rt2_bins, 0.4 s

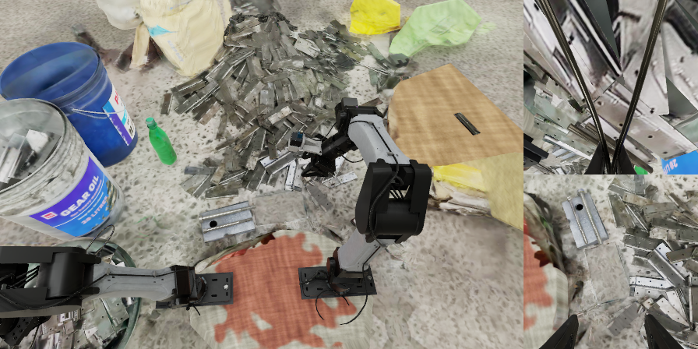R 309 -136 284, 9 53 -84, 98 -17 -1, 62. L -49 550 221, 11 -14 -98, 50 86 -6, 12. Camera -119 21 959, 51 -3 -86, -6 -100 0

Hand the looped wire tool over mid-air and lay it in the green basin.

0 127 128 127 128 130 128 88 128 128 114 129 128 128 255
